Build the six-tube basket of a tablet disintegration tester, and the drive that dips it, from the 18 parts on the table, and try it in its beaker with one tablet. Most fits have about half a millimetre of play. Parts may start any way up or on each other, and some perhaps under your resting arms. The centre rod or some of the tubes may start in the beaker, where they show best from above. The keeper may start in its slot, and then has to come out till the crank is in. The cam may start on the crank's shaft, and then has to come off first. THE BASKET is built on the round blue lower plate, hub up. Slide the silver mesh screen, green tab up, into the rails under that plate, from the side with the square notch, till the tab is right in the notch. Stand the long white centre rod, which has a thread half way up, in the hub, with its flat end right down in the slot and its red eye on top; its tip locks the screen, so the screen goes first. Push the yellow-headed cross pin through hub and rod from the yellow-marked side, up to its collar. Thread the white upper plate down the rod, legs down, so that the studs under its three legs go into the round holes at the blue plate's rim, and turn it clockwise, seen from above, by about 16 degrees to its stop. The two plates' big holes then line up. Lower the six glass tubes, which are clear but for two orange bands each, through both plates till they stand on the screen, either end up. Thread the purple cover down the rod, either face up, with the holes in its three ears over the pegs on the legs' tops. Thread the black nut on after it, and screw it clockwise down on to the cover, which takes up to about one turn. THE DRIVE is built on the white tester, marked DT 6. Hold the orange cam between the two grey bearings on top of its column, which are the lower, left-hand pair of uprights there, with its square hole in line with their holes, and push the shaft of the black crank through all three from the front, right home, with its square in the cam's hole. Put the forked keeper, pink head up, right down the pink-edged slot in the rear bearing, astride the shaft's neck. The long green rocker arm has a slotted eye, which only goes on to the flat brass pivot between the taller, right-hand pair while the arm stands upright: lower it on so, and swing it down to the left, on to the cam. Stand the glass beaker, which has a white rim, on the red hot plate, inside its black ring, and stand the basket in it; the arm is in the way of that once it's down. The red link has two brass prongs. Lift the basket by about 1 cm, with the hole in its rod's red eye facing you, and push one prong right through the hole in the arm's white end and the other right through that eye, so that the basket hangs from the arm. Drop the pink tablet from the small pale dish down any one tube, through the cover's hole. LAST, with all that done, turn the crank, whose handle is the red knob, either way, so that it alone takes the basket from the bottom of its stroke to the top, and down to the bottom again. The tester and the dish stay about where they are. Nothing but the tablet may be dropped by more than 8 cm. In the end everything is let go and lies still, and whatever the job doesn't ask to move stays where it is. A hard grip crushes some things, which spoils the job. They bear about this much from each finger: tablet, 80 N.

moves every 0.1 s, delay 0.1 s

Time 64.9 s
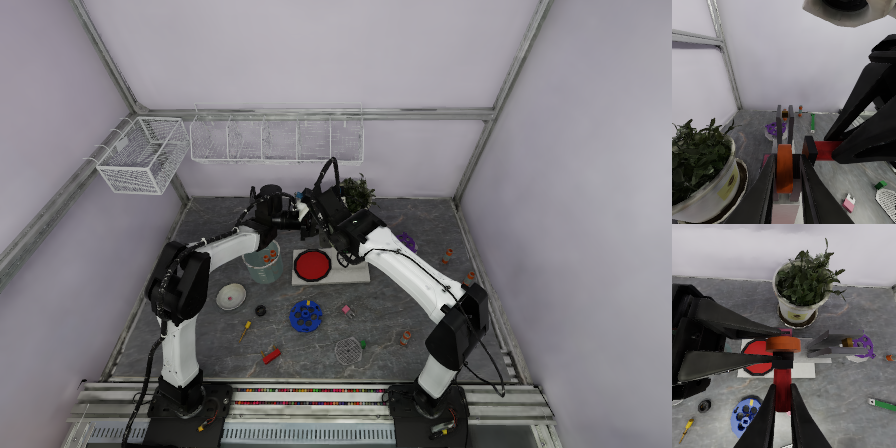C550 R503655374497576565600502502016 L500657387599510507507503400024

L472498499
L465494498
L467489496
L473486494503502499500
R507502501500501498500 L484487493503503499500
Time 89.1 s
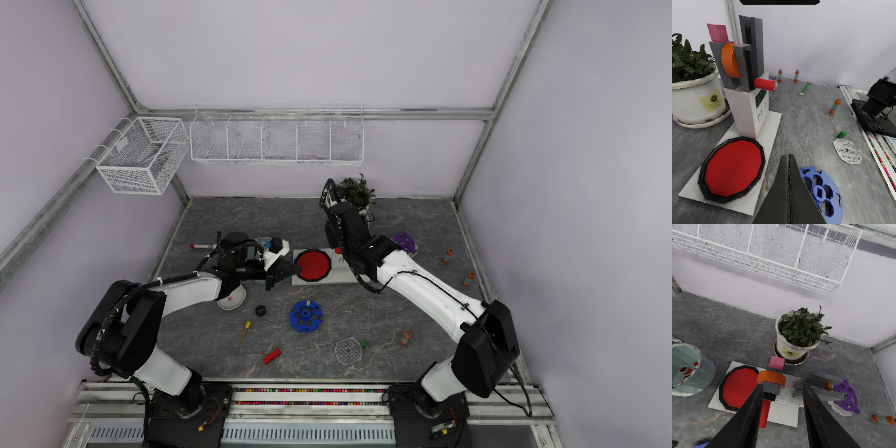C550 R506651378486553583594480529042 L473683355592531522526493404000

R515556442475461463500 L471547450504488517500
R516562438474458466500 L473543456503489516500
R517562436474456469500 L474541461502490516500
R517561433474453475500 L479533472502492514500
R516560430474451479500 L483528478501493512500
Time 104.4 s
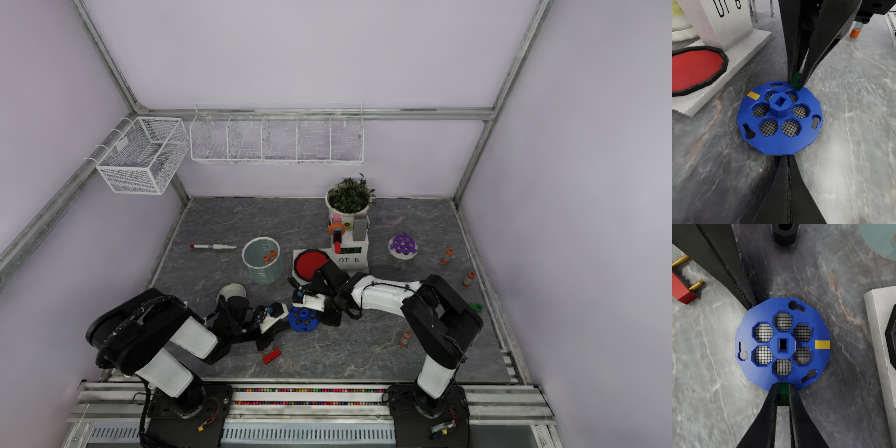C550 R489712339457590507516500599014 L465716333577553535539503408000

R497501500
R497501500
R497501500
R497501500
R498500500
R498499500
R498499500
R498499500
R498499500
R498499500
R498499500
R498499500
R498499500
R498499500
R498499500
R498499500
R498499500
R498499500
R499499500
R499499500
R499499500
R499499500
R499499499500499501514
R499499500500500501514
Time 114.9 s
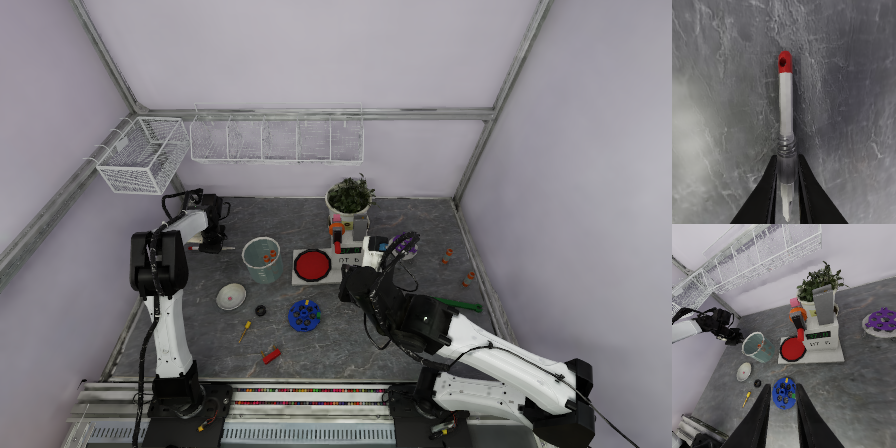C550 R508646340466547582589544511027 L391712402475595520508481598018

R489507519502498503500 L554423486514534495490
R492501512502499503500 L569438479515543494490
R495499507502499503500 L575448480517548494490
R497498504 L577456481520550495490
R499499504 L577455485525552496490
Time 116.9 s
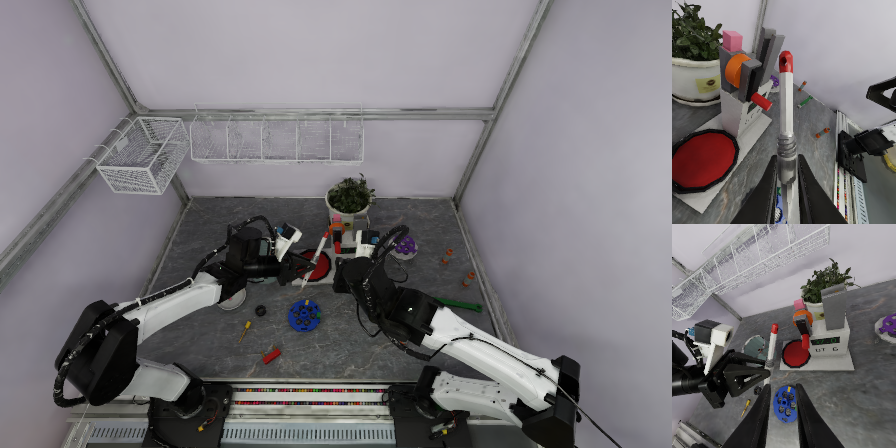C550 R505649346464545582588546513027 L487668357590534527540464415018

L538475487532521487490
L526476492524514489490
L517478496518510491490
L512480497513506493490
L510483498510505494490
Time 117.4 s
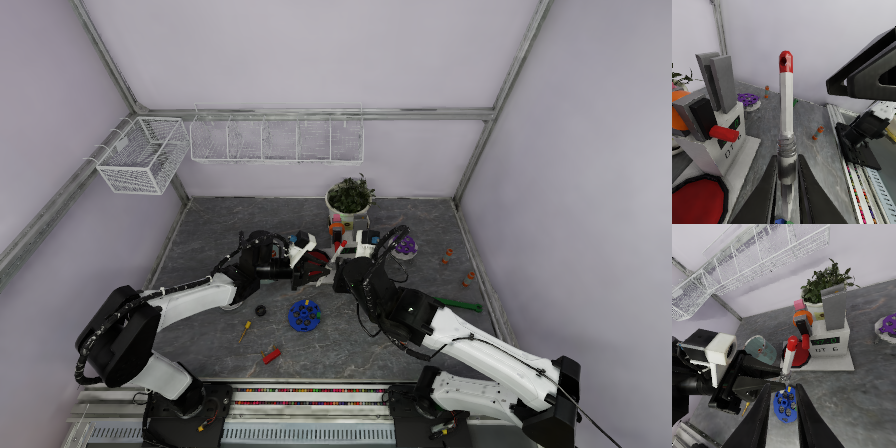C550 R505649346464545582588546513027 L496665353596522517520484403018

L510485498509504494490
L510485498508504495490
L509486499507504495490
L506489500505503496490
L504489502504501497490
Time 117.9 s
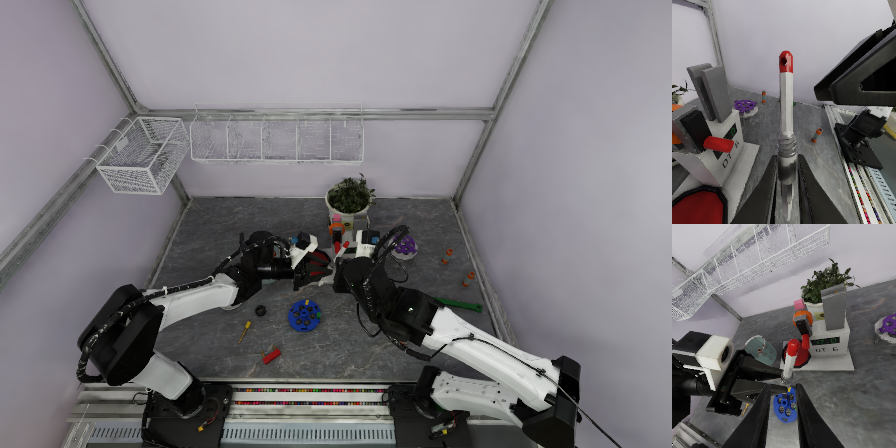C550 R505649346464545582588546513027 L497664352597519514517487402018

L502490502503500498490
L502492502
L501495502
hold
hold
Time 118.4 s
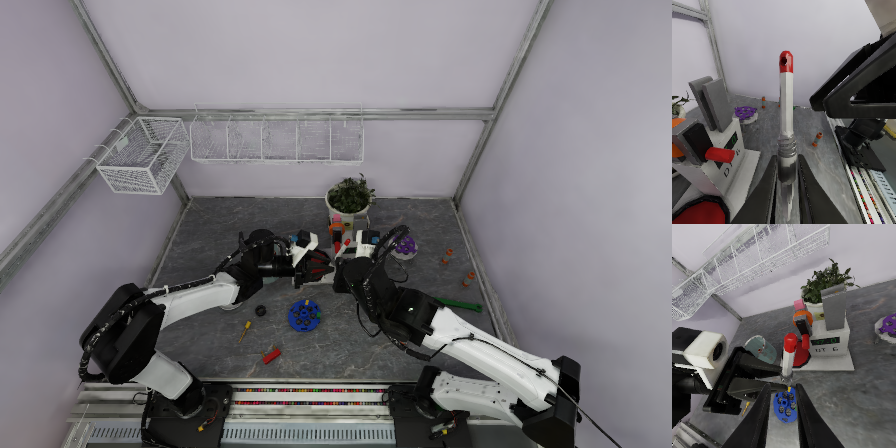C550 R505649346464545582588546513027 L498661353598516514516491402018

hold
hold
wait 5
R499503509502501499500
R499506519504501498500
R496507523504501499500
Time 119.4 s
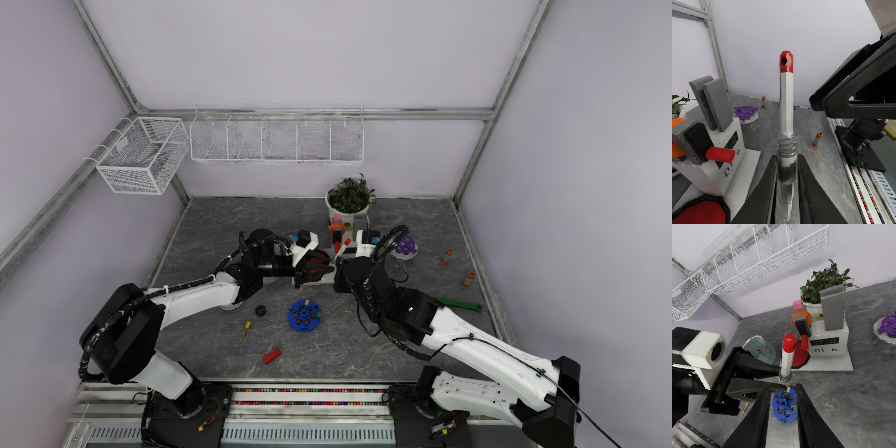C550 R506649347465545582588545513027 L498661353598517514516490402018

R491506523504499499500
R487503518503498501500
R487500516503498502500
R489499510503498502500
R492498507502498502500
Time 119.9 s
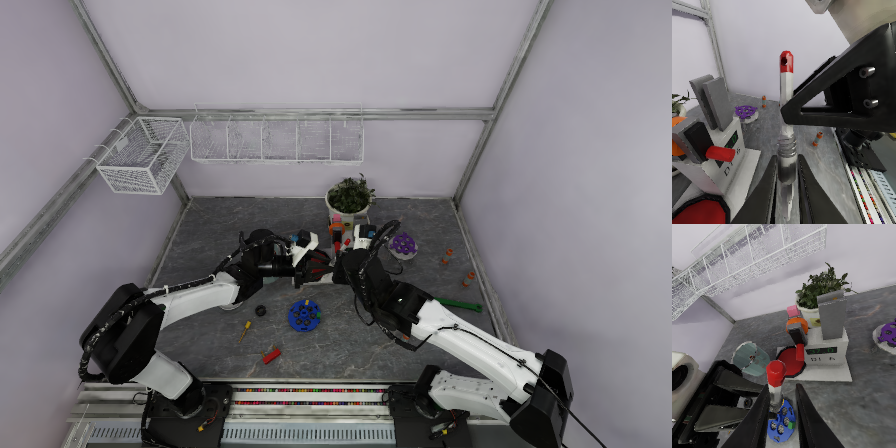C550 R505653355467544584590542512027 L498662353598517514516490402018

R494498504502498502500
R495498503
R495498502
R495498502
R496499502
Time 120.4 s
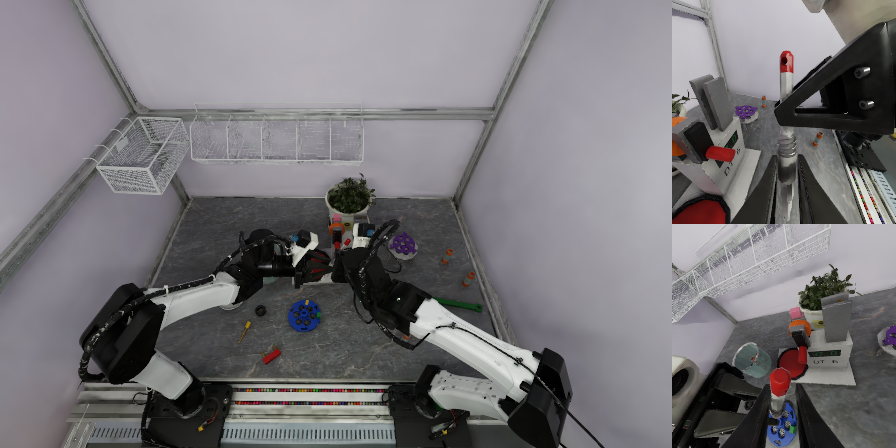C550 R504653355466543584589543514027 L498662353598517514516490402018

R497500501
R498500501
hold
R500501500500500500473
R500500500500500500473
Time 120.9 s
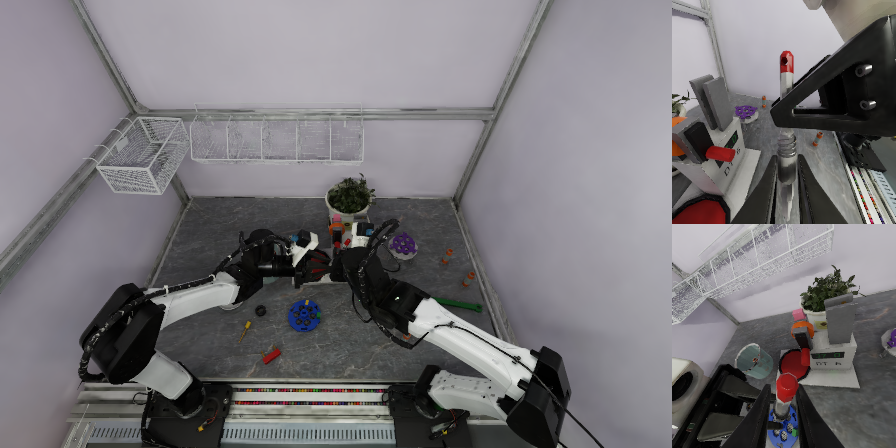C550 R503652356465542584588544515012 L498662353598517514516490402018

R500500499499500500490
R501501500500501499490
R501501500500501499490
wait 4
R502501500
R502501501
R502501501
R502501501
R502501501
R502501501
R502501501
R502501501
R502501500
L500500499500501500514
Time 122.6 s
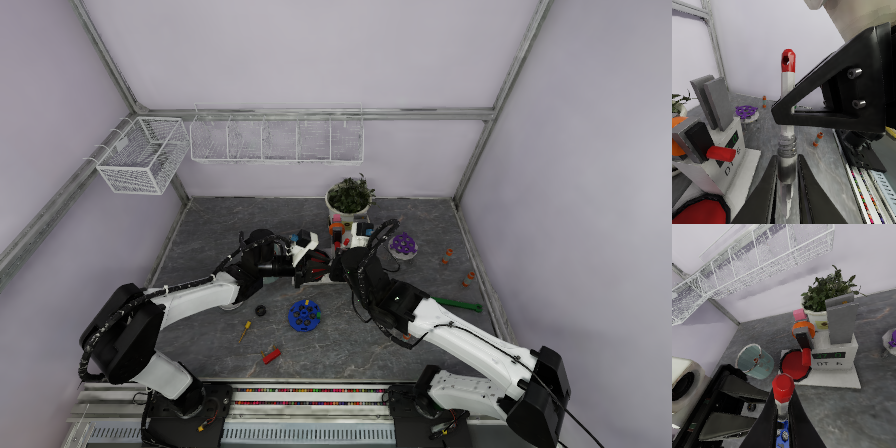C550 R503652356465542584588544515011 L498662353597517515516490402018

L500500499500500500511
L500500499500500500509
R497496499500498502490
R495493498501497503490 L500503501
R495493498501497504490 L499503501
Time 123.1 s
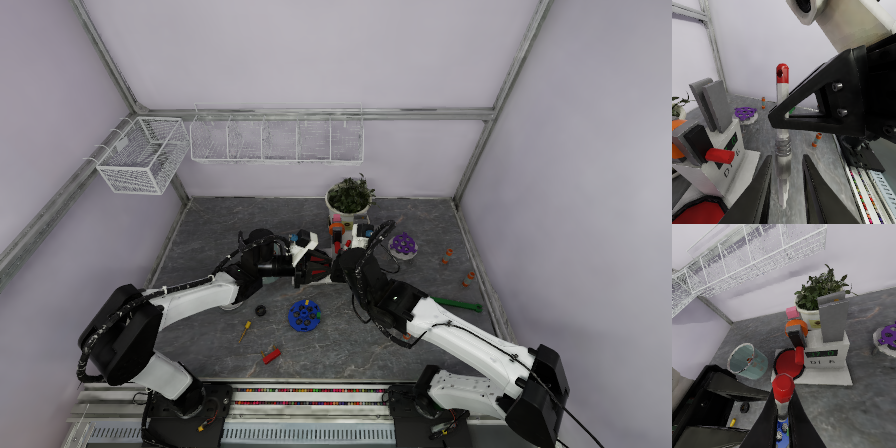C550 R505654356469544584590541512011 L498661352598516514516490402028

R495493498501497504490 L500503501
R495493499501497503490 L500503501
R496493499501498503490 L500503501
R497493500501498503490 L499503501
R499493500 L499503501
R500494500 L500503501
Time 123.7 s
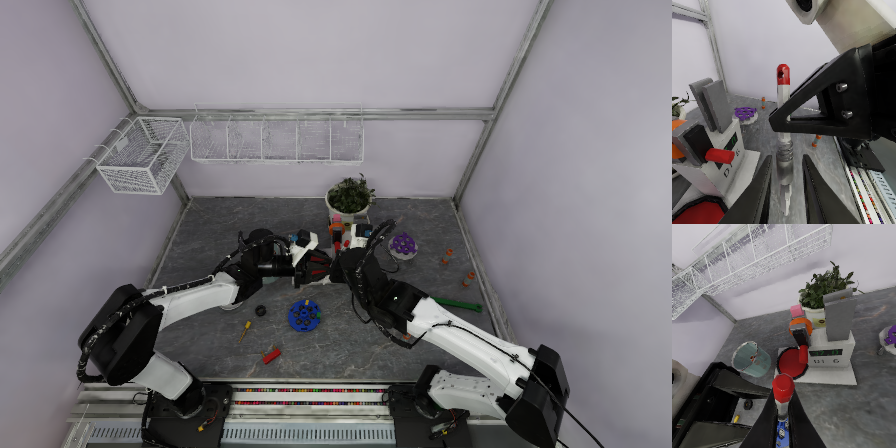C550 R504654356466544583589543514011 L498661352598516514516490402028

R501496501 L500503501
R501498502 L499503501
L500503500
L500503500
L500503500
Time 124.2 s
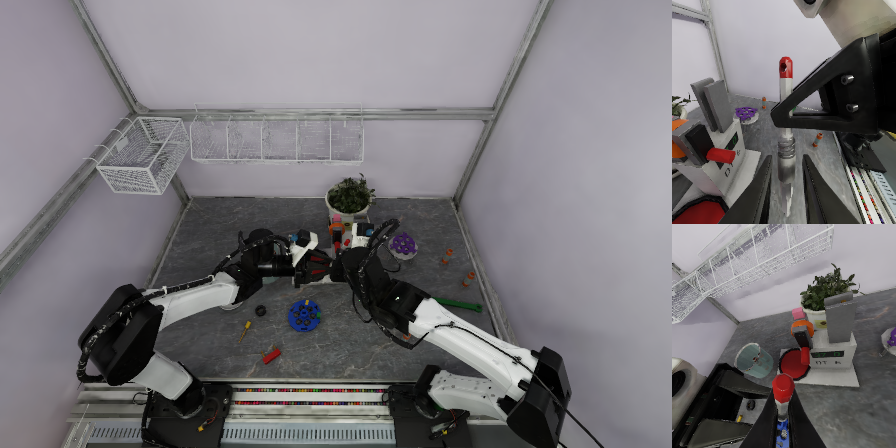C550 R504653356465542584589544515011 L498661353598516515516491402028

L500503500
L500503500
L500503500
L500503500
L500503500
R500502500 L500503500
R500502500 L500503500
R500502500 L500502500
R500502500 L500503500
R500502500 L500502500
R500502500
hold
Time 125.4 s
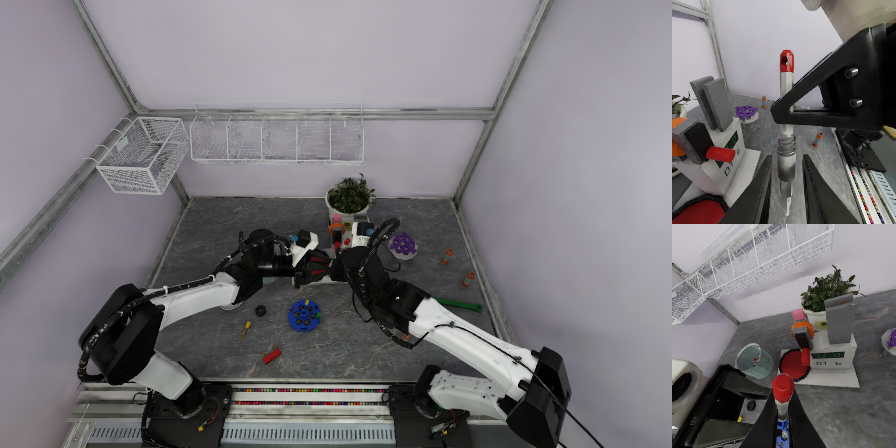C550 R504652356465542584589544515011 L498661353598517515516490402028

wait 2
L487498499
L474496498
L460499491502499501529
L452498485504498502529
R489508493502498495490 L447508472506496505516
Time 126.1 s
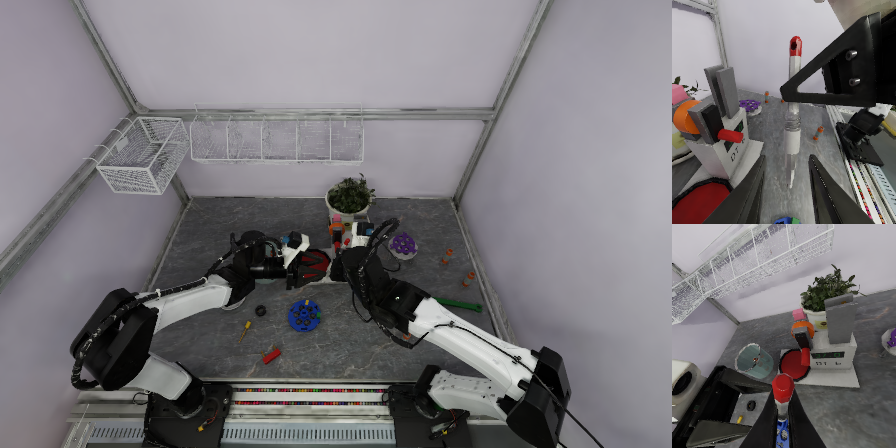C550 R504652356465542584589544515011 L488664352597518518520490403056

R478515486503496491490 L444520464506495508500
R462526476506492485490 L441531460505493509500
R453534470509491480490 L440535461504493508500
R452538470512491478490 L441536462503493506500
R454536472515492478490 L443537461503493505500
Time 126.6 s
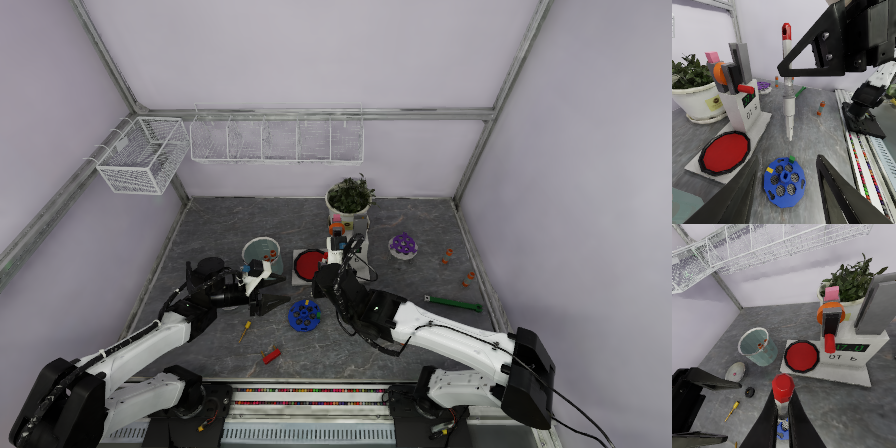C550 R487662346461545580592526530011 L463674339591525532534499406057

R466530479514495483490 L451533462502495503500
R475525485513497487490 L459530463501497502500
R490522494510500493490 L471524468499500500500
R499521499507502497490 L480520471497502499500
R504515500505503499490 L493513475497505498500
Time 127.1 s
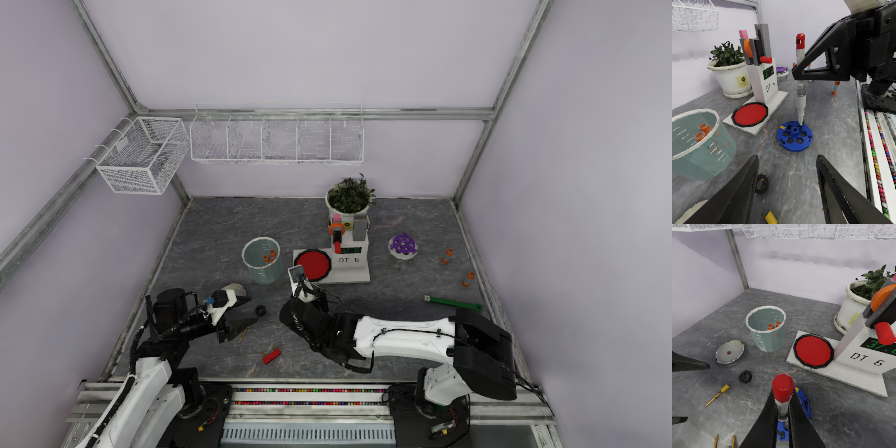C550 R476675340462543582592506539011 L444684330585526546546506412057

R503507500503502500490 L500506481498506497500
R502501499503502501490 L504501485499506497500
R503502498 L503499490499504497500
R504503498 L503498492498503497500
R504505497 L502498494498502497500
